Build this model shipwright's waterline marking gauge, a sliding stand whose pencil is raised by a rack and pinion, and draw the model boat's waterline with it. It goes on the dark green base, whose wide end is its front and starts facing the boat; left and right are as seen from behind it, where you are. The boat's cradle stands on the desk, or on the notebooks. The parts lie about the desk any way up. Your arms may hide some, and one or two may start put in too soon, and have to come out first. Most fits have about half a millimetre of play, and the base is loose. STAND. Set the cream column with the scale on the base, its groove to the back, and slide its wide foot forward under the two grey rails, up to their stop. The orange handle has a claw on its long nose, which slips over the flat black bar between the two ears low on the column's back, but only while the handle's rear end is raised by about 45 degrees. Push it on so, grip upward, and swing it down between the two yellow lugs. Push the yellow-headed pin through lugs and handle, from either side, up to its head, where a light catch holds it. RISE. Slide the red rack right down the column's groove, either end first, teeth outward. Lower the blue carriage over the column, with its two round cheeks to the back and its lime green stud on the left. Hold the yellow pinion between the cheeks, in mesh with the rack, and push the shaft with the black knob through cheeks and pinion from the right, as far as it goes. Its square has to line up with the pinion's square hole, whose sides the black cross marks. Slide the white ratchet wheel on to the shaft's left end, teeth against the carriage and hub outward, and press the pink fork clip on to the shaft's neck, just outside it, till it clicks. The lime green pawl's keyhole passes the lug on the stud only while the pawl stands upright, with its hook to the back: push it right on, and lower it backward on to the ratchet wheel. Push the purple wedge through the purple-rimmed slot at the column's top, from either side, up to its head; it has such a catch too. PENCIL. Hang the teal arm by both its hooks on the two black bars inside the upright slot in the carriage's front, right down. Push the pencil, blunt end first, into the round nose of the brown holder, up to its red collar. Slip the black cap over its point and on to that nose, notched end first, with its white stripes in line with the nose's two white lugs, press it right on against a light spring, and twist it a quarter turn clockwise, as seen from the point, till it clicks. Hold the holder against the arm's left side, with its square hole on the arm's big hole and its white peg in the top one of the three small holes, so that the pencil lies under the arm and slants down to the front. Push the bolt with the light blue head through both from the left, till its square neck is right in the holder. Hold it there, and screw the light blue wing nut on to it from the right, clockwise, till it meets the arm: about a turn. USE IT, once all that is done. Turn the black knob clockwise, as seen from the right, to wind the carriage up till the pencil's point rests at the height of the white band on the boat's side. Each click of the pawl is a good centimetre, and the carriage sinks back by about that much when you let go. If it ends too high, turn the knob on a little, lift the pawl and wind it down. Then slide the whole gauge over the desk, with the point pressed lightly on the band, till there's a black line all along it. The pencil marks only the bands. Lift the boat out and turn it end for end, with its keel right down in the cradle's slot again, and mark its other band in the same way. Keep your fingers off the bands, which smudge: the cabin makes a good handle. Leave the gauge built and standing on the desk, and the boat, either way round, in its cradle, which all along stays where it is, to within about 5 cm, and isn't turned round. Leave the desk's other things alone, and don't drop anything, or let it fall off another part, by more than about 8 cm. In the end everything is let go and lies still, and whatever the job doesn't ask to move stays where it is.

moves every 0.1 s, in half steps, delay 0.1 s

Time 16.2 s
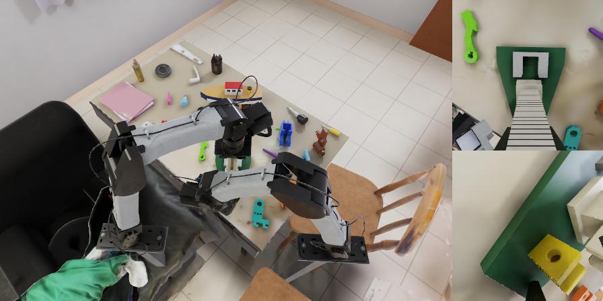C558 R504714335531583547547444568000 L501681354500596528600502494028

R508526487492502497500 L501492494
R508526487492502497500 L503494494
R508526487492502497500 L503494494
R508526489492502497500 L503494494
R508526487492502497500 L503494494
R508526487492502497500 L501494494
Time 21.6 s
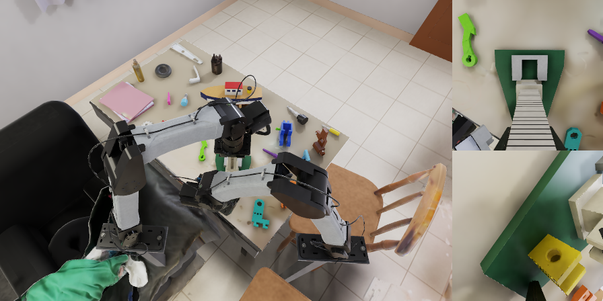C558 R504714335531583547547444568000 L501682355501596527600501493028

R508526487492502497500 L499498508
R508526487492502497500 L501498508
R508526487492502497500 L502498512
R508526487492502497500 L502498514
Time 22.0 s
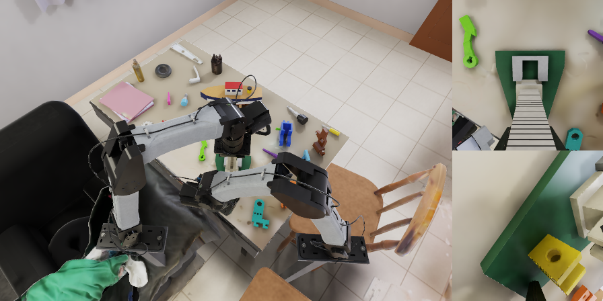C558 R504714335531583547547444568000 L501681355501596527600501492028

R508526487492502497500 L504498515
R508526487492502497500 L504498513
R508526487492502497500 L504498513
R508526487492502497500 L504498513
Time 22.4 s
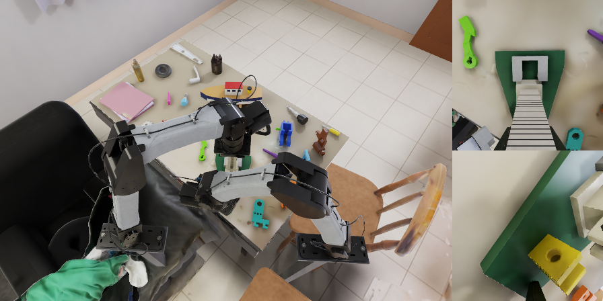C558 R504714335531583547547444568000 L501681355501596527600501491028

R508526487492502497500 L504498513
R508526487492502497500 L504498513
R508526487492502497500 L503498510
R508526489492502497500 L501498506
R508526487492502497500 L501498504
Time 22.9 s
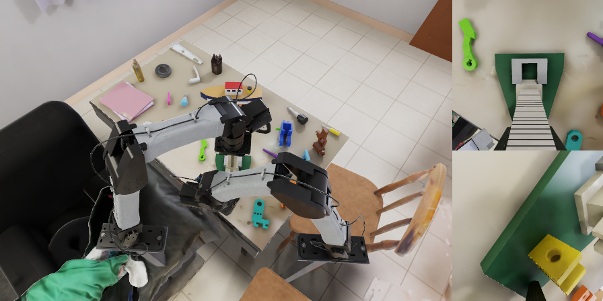C558 R504714335531583547547444568000 L502681357501596527600501492028

R508526487492502497500
R508526487492502497500
R508526487492502497500
R508526489492502497500
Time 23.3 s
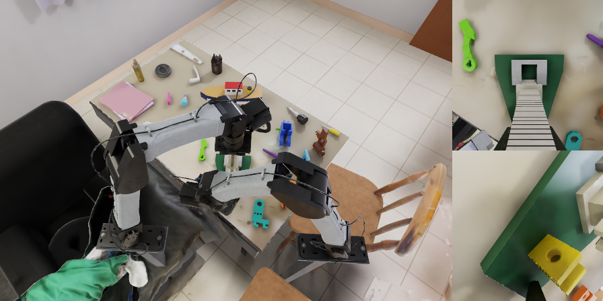C558 R504714335531583547547444568000 L502682357501596527600501492028

R508526487492502497500 L502494516504500499507
R508526487492502497500 L504492531508498497500
R508526487492502497500 L505490539512498498500
R508526489492502497500 L504490529510498497500
R508526487492502497500 L505490523508500499500
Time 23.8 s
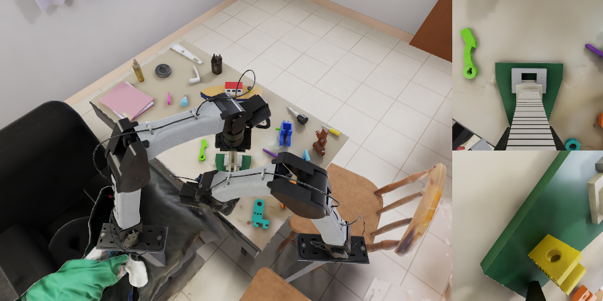C558 R504714335531583547547444568000 L502681361502596529600500494028

R508526487492502497500 L505490525506500499500
R508526487492502497500 L505490525506500497500
R508526487492502497500 L505490523
R508526487492502497500 L503490521
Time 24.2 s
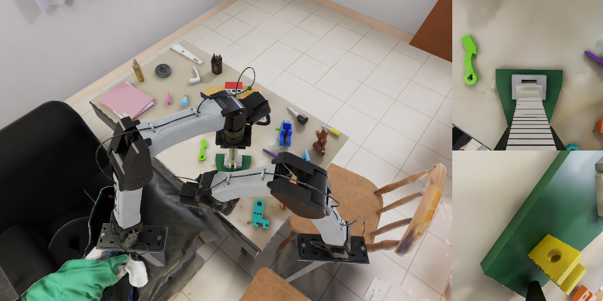C558 R504714335531583547547444568000 L502681364502595530600500493028

R508526487492502497500 L505490525
R508526489492502497500 L505490523
R508526487492502497500 L505490525
R508526487492502497500 L503490523506498497500
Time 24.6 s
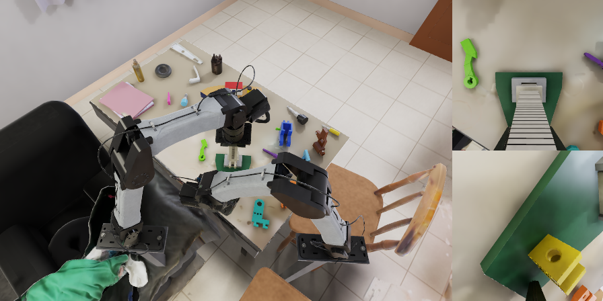C558 R504714335531583547547444568000 L502681365502596529600500492028

R508526487492502497500 L503490521506498497500
R508526487492502497500 L503490519506498499500
R508526487492502497500 L503490519506498499500
R508526487492502497500 L502490516506498497500
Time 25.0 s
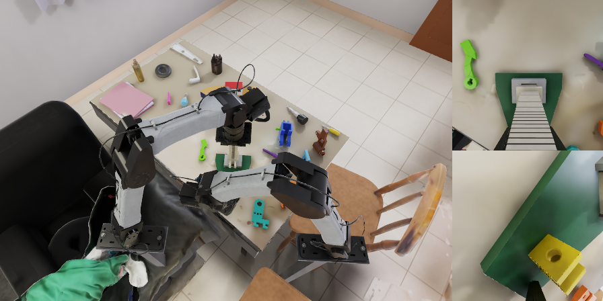C558 R504714335531583547547444568000 L502681366502596529600500492028

R508526487492502497500 L502490516506498497500
R508526487492502497500 L502490514506498497500
R508526487490502497500 L500490514506496497500
R508526485490502497500 L500490512506496497500
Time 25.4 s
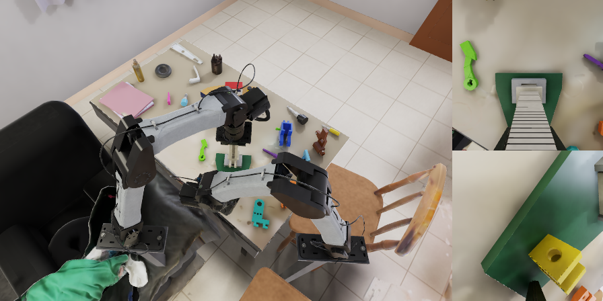C558 R504714335531582548547443568000 L502681366502596529600500492028

R508526485490502497500 L500492512506496499500
R508526485490502497500 L501490510506496499500
R508526483488502496500 L501492508504498499500
R508526483488502496500 L501492508
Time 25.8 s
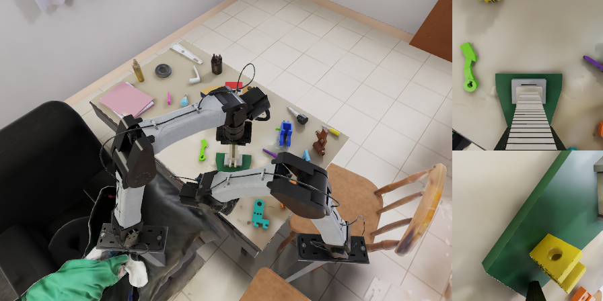C558 R504714335531582548547443567000 L503681367502596530600500492028

R508526483488502496500 L499492506
R508526483488502496500 L499492506
R507526481488502496500 L499492506
R509526481488502496500 L499492506
R507526481488502496500 L499492504
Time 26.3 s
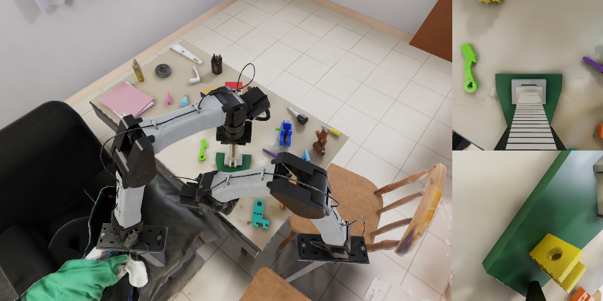C558 R504714336531581549546442567000 L503681367502595530600500492028

R507526481486502496500 L499492504
R507526481486502498500 L499492504
R507526479486502498500 L500492502
R507526479486502498500 L500492502
R507526479486502498500 L502492502
R507526479486502498500 L502492502
R507526479486504498500 L500492502
R507526477484504498500 L500494500
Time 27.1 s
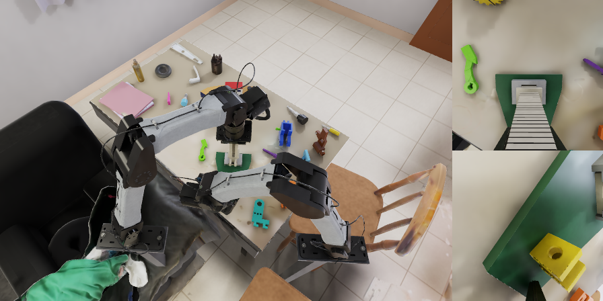C558 R504714336531581550546441566000 L503681368502595530600500492028

R507526477484504498500 L500494500
R507526477484504498500 L500494500
R507526477484504498500 L500494500
R508498487490504499500 L500494500502500498514
R511468495494504497500 L500494500502500498514
R510450503498504500500 L494508483494502503508
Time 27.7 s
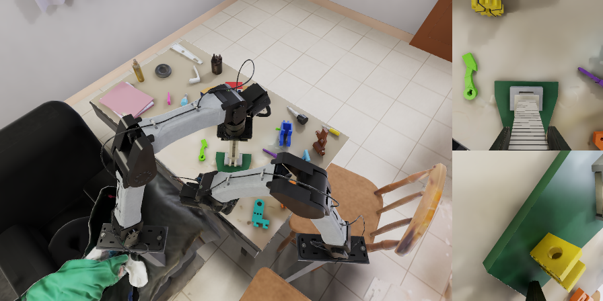C558 R505714335533581548545442568000 L503675373505592540600496496041

R516442504497512506540 L496540457481508509500
R520432505496520514540 L500550456479510509500
R533438496489532519540 L505526450479510507500
R545444494487538518519 L506498444479510507500
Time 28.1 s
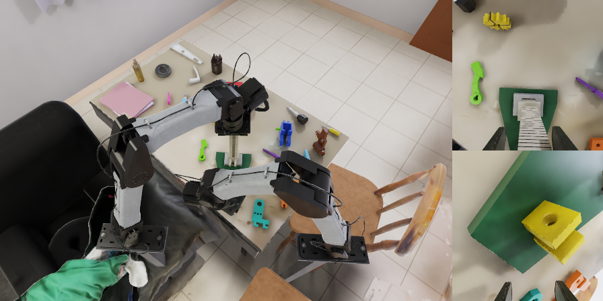C558 R511711332539584538549446569049 L501676371502593537600499496041

R550450491488540516509 L510460455490506497500
R553456485488540514500 L516432472502502486500
R540462487492532513500 L513436482506500485500
R536462489494530511500 L507418481511500479500
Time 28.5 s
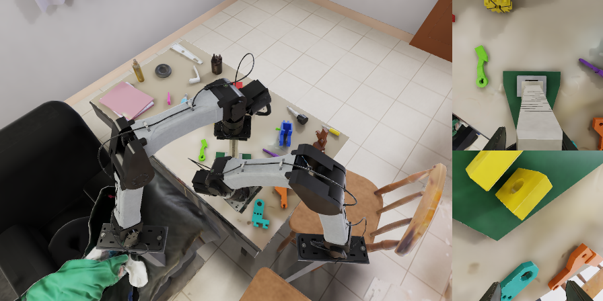C558 R519708329541589520564456562057 L501671365502594534600500494041

R534462489495530509500 L503404480515498476500
R536460487493530509500 L499394480518498474500
R525464495499522510500 L500420486513498480500
R525464495499522510500 L494424487513498482500
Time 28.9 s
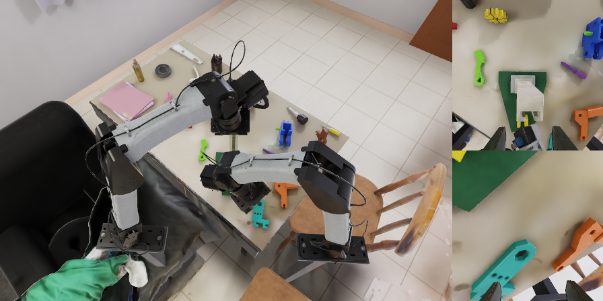C558 R524706325542590507574461556057 L501657363513590541599488494041

R527464492497524508500 L490424483513496482500
R536462487495528507500 L489410478515496478500
R525464493499522508500 L490420483515498480500
R523464491499522508500 L484420482515496478500
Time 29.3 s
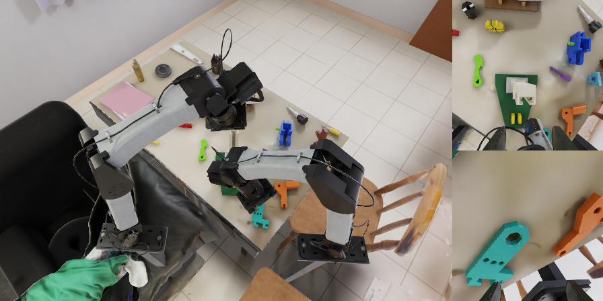C558 R528705322541591496580465548057 L500646360520586547598480495041

R526464487499524506500 L481422479515496478500
R532462484495528505500 L479412477515496476500
R523466493499522506500 L484430482513498480500
R521468491499522506500 L480430481511498479500
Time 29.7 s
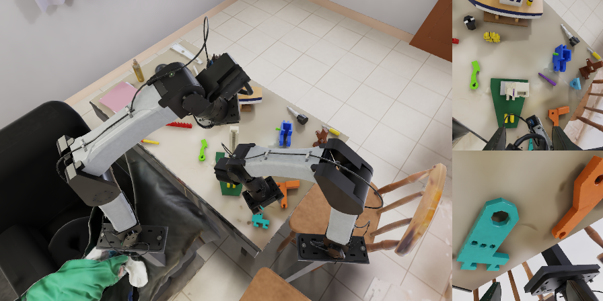C558 R532703318540591486586469540057 L496635357528579554595470495041

R524466485497524506500 L477430477511498479500
R529464480495528503500 L472418472513496476500
R521468491499522506500 L477434477511498481500
R520468489499522506500 L471432478511496479500
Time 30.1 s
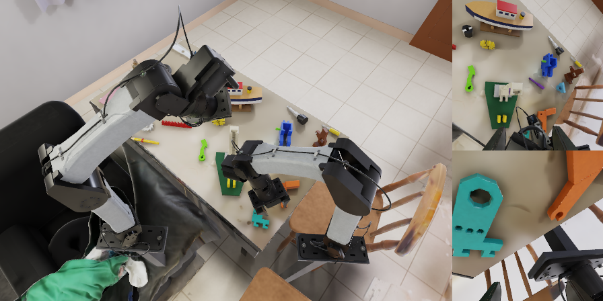C558 R535701314538589476590470531057 L492624354535572560592460495041

R522466485497524504500 L467434475511496479500
R525464479495528503500 L462428470511498475500
R518470488499522504500 L469440476509498481500
R516470486499522504500 L465440475509498479500
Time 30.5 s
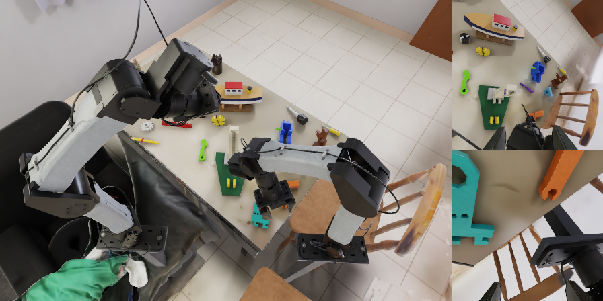C558 R538699311534588466594472521057 L486614350541564564587451494041

R519468482497524504500 L465442475509498479500
R523466477494528501500 L458438470511498477500
R518472486497522504500 L469450478509498481500
R517470482495526503500 L473442476511502477500
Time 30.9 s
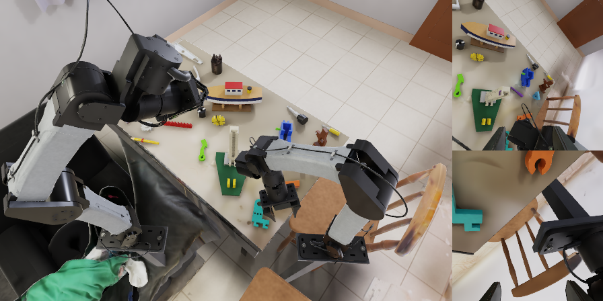C558 R540696307530585457596472511057 L480605346547556568581441492041

R520464474494532501500 L479436475511504475500
R517466478496528501500 L489446478511506479500
R513470482497528504500 L517444480513512480500
R513472482496530501500 L549444483515518480500
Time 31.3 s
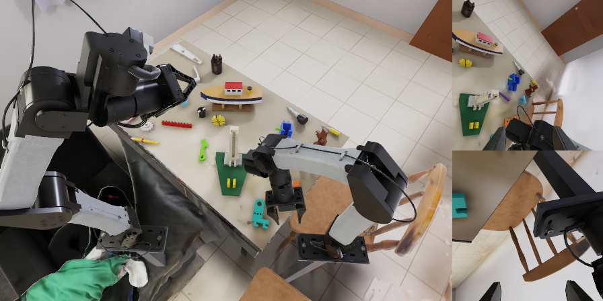C558 R542693302523582448596473499057 L477596343555545571572432487041

R514472484496530501500 L558456488514520486500
R508480497502530502500 L566466487515522492500
R507488511508528503500 L577466482517524494500
R505492519512530504500 L588466478519528497500
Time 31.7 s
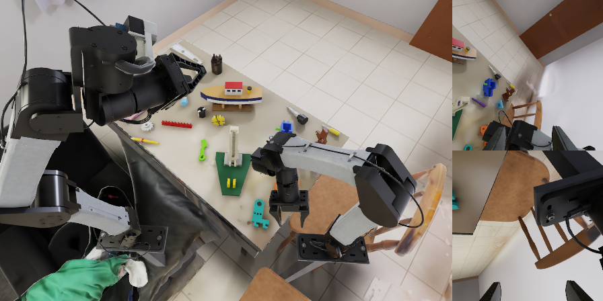C558 R543692301514580441595472484057 L486587341566531569562425475041

R506492517512520502500 L565480485514520500500
R507494523516520502500 L561476480516522498500
R508498531518524500500 L566464473519524495500
R511502540520528501500 L581462467521528495500
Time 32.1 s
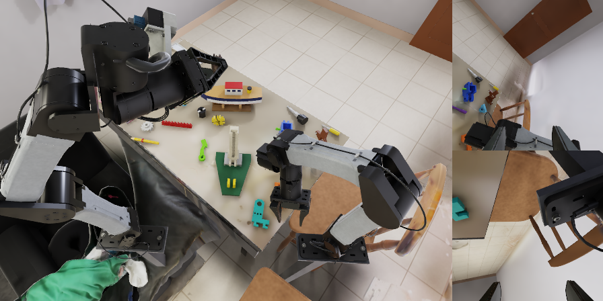C558 R543693304505582443592474471057 L495581339573521565554424464041

R515502540520530499500 L588466464523528495500
R516502543522530499500 L587464457523528493500
R516500543523530497500 L579462452525530493500
R518500543523530497500 L580464450525528493500
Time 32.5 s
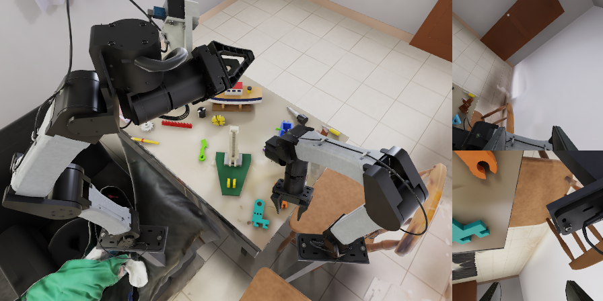C558 R543695310494585448586478454057 L507573334581508559543424451041

R522500543521530495500 L578462446525528491500
R524500544521530495500 L575462442525528491500
R524500546521530493500 L571460439528526490500
R528498546521532493500 L568458433528526488500
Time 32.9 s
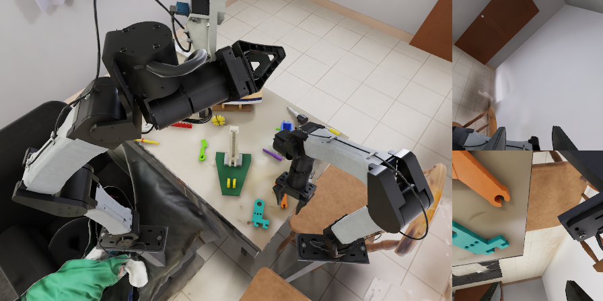C558 R543697316485588455577482439057 L518566327587494550530426439041

R528498544521530493500 L563464436528524490500
R534498549523534491500 L567480441525522495500
R537498554525540491500 L568490445527520498500
R541498554523540491500 L564522473519514511500
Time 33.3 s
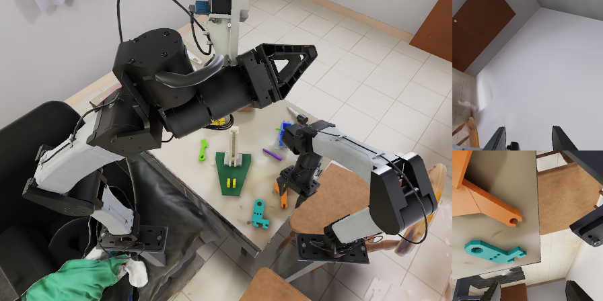C558 R546698323478591465564486424057 L526560319589482541518431430041

R542496550521540491500 L556554502513506524500
R539496542519532491500 L548564515508504527500
R539494538520530489500 L541570526506500527500
R539492538518530488500 L538576533504500531500
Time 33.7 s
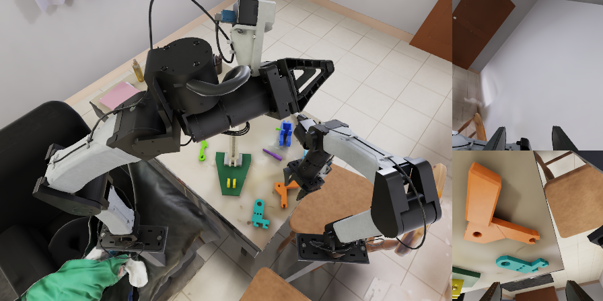C558 R550699330473593476548491413057 L531567321590490542525434429041

R541492538518532488500 L539592538501498535500
R535492527516524490500 L537572523500502526500
R537490525516524490500 L535578523498502526500
R540490532517526490500 L530588530496500530500
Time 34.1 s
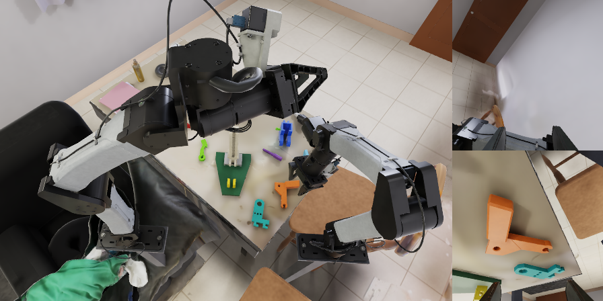C558 R553700334471594484535495407057 L532576327589502545536437431041

R545490537517530490500 L529600540495498536500
R539490526516522490500 L529576526496500526500
R537492521514522488500 L527578526494500525500
R537494525516522488500 L520590531492500529500
